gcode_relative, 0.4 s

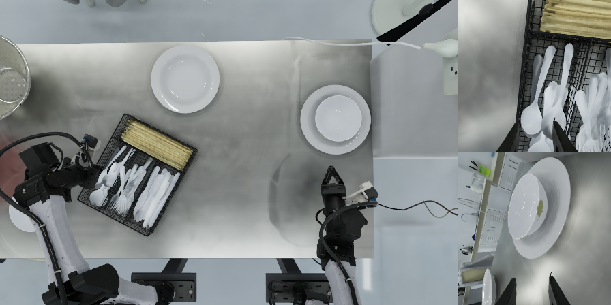R 405 -303 102, 88 -10 -46, -46 -34 -82, 29. L 423 423 102, 20 -9 -97, -37 -93 1, 31. Camera 445 -6 961, 2 2 -100, 0 -100 -2

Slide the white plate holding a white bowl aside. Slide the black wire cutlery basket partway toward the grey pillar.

T1 G91 G1 X16.0 Y-4.6 Z-29.9 A10.9 B-5.6 C-6.6 S28.0
T2 G91 G1 X7.8 Y7.0 Z-8.4 A0.0 B0.3 C-1.8 S30.0
